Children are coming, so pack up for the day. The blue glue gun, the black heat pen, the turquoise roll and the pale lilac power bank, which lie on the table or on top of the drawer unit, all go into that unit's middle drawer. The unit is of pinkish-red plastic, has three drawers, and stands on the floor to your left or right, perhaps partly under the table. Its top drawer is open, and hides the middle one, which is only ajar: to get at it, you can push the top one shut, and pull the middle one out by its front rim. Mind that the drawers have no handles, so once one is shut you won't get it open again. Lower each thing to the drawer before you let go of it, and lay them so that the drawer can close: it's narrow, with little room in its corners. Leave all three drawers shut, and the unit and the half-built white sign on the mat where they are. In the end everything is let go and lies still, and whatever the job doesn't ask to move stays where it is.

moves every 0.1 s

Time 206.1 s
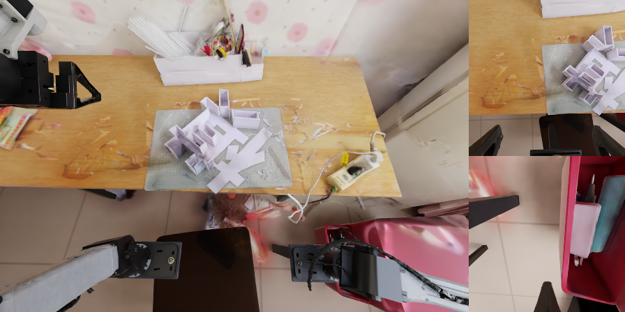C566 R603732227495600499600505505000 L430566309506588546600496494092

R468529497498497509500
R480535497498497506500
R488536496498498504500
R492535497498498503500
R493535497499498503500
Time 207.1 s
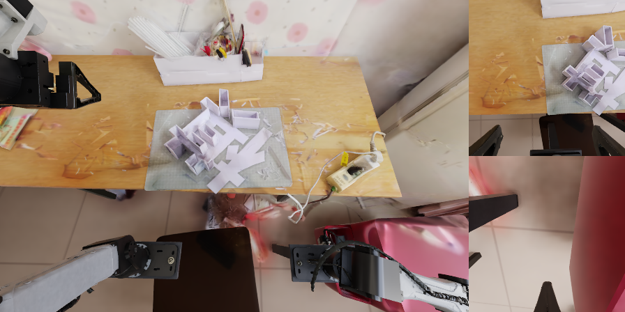C566 R600756227493600498600507506002 L430566309506588546600496494092

R517502502500499495515
R531502502500499490512
R543502503501499485500
R549501503501499481521
R551500503502500478521
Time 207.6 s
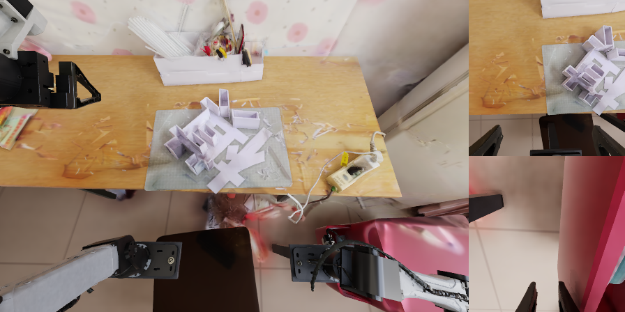C566 R608757227503600498600497506029 L430566309506588546600496494092

R558501503502500473531
R562502503502499469521
R561503503502499469526
R556501503502499471516
R546499503501499477508
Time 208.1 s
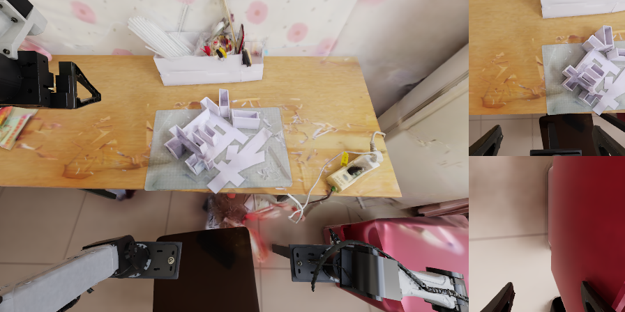C566 R624759228530595499595470506069 L430566309506588546600496494092

R541497502501499481500
R536496502501499485500
R534496502501499486500
R529496502500499488500
R527495502500500489500
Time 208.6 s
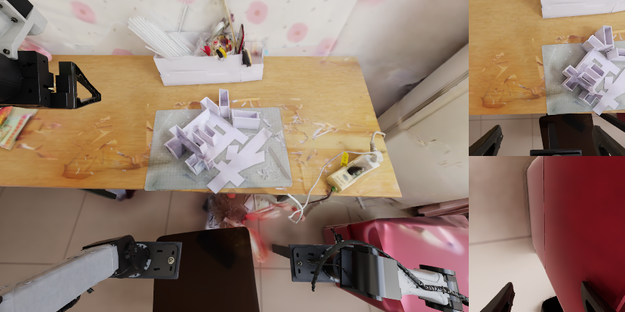C566 R631760228540592500592460506069 L430566309506588546600496494092

R525495502500500490500
R525495502500500491500
R525495501500499491500
R523495501500499492500
R520495501500499493500
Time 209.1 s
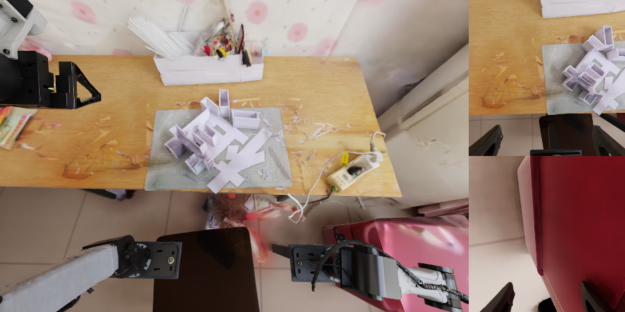C566 R635760229543590500590457505069 L430566309506588546600496494092

R516496501500499494500
R514496501500499494500
R514496501500499494500
R514496501500499494500
R514496501500499494500
R512496501500500495500
R511495501500500495500
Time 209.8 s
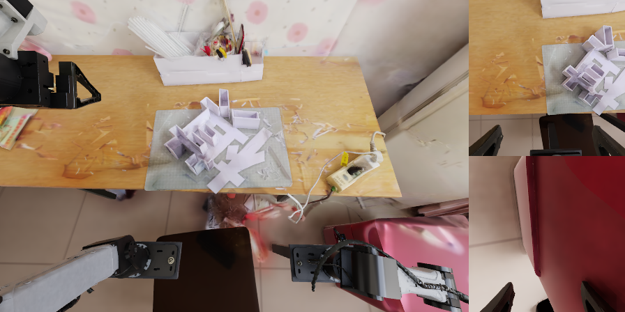C566 R636760229545589500589455505069 L430566309506588546600496494092

R509496501500500496500
R509496500500499496500
R509496500500499497500
R508496500
R508496500
R507496500
R507496500
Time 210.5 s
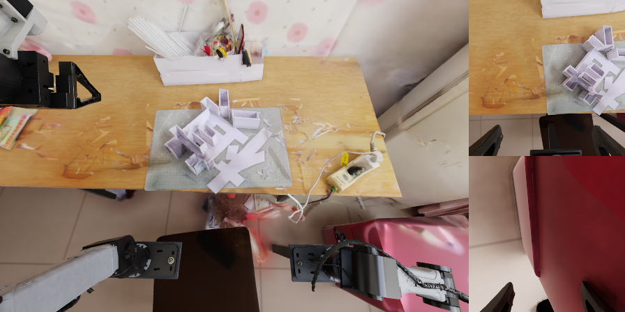C566 R636760229545589500589455505069 L430566309506588546600496494092

R507496500
R507497499
R507497499
R507497499
R507497499
R507497499
R507497499
R506497499
R506497499
R506497499
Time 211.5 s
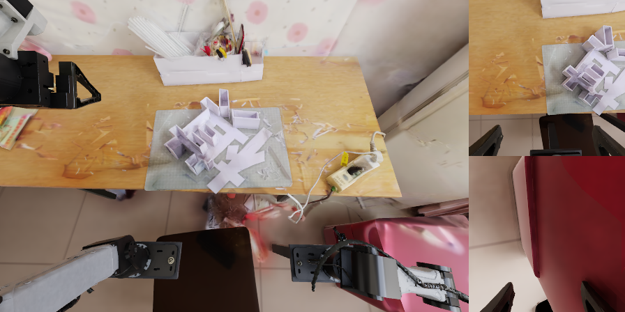C566 R637760229546589501589454505069 L430566309506588546600496494092

R505498498
R505498498
R490494497499500503500
R476490496499500507500
R464486495498501510500
R465493495498502510500
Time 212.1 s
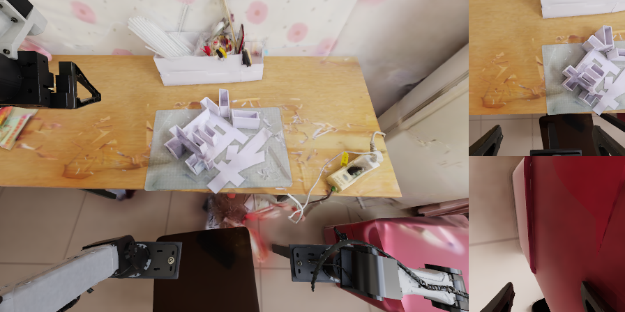C566 R637754230547588502588453508069 L430566309506588546600496494092

R453485495498502516500
R438476496498503524500
R428461497498503531500
R429456497498504533500
R432455496497504534524
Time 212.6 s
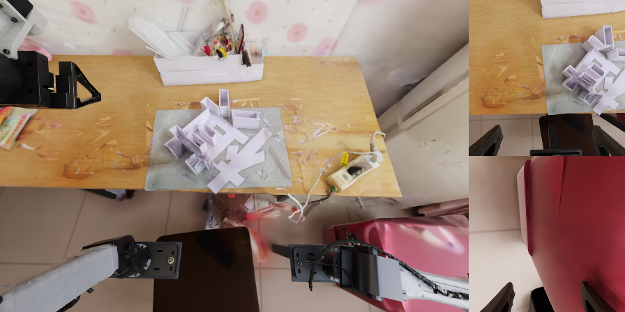C566 R635733228541591502591459509075 L430566309506588546600496494092

R430455497497504535524
R429478499497504533513
R434475499498503532500
R435470500498503532500
R435476501498503530500
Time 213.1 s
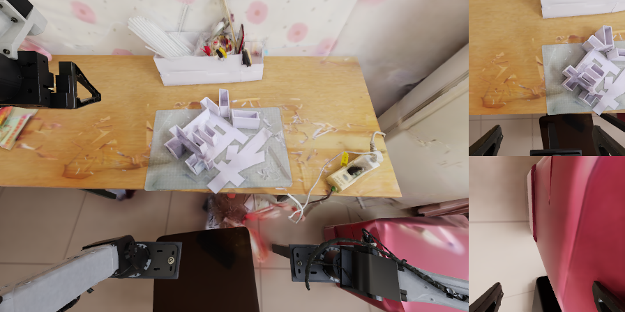C566 R633713227529596500595471509093 L430566309506588546600496494092

R437492502498503527500
R437512502498503525500
R438516503498503524500
R439516502498503524500
R439516502498503524500
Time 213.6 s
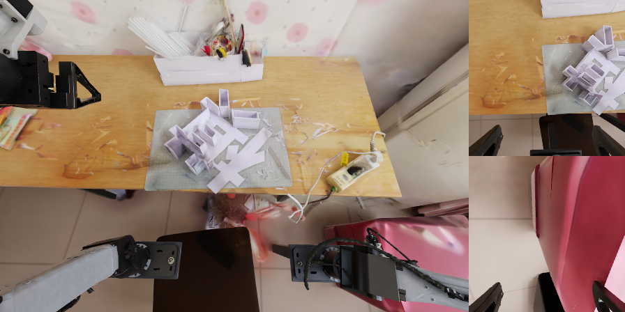C566 R631710226526597499596475509093 L430566309506588546600496494092

R441515502499503522500
R448513504500502520500
R459509504501501516500
R475504503501501511500
R486501503501500506500
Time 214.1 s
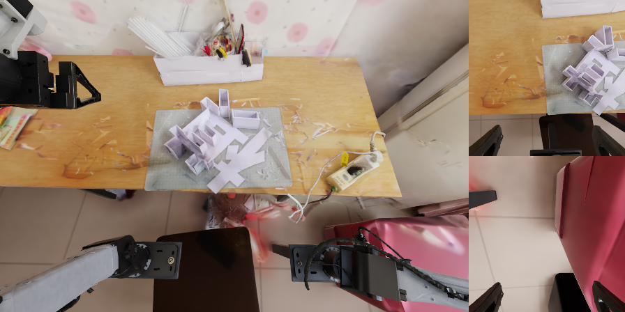C566 R619713227510599497599490507093 L430566309506588546600496494092

R491501502501500504500
R495500502
R497500502
hold
hold
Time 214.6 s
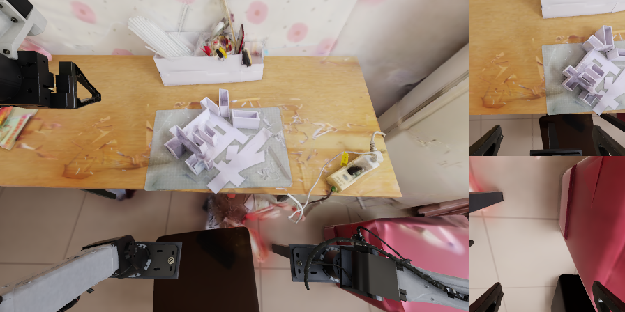C566 R617713227507600497600493507093 L430566309506588546600496494092

hold
hold
hold
hold
hold
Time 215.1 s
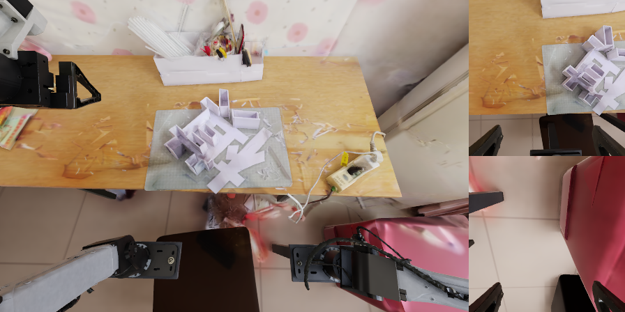C566 R616713227507600497600493507093 L430566309506588546600496494092

hold
hold
hold
hold
hold
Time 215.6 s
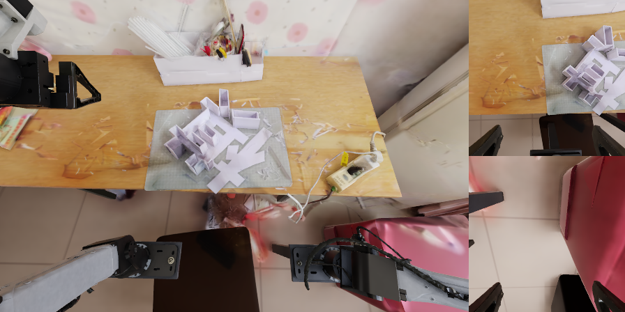C566 R616713227507600497600493507093 L430566309506588546600496494092

R502500500
done
